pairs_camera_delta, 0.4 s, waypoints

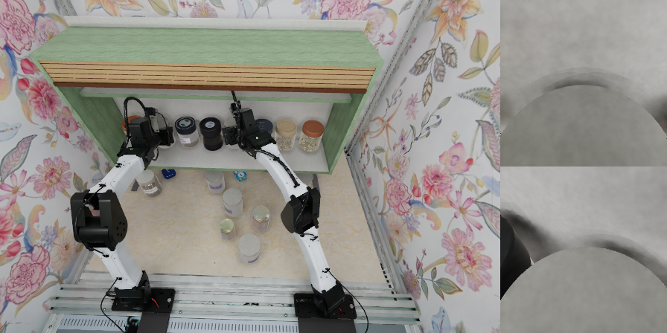R -62 -149 907, -34 -32 88, 92 -30 25, 78. L -367 -153 923, -2 -51 86, 100 -2 2, 77. Camera 891, 0 -63 -78

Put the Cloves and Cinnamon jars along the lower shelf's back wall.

R: position x=+2 y=+6 z=+11 rotation rx=-1.5 ry=+1.0 rz=-0.2 grip=-41 | L: position x=-2 y=+0 z=+3 rotation rx=+0.0 ry=-0.3 rz=-0.6 grip=-41
